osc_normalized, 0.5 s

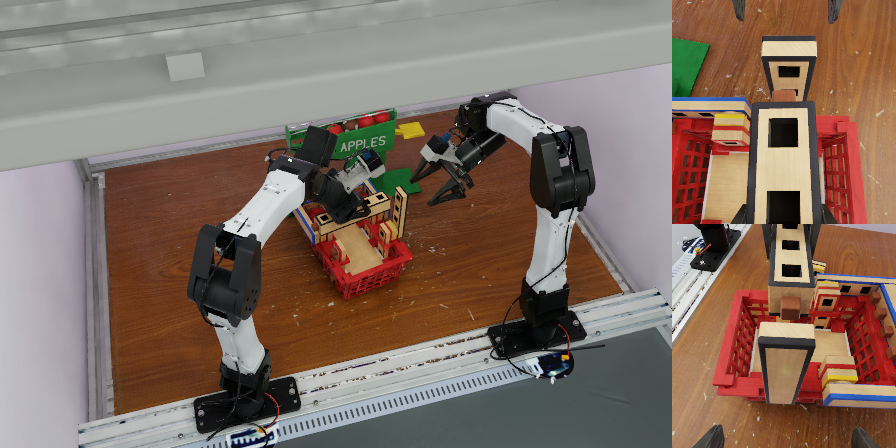R 288 -141 202, -15 85 -51, 98 20 3, 70. L 257 10 220, 15 -69 -71, -98 -22 0, 31. Camera -598 311 1164, 65 -19 -74, -27 -96 1

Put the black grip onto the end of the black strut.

[-0.001, 0.002, -0.001, 0.002, 0.000, 0.001, -0.58, -0.006, 0.001, -0.011, 0.009, 0.011, -0.004, 1.00]
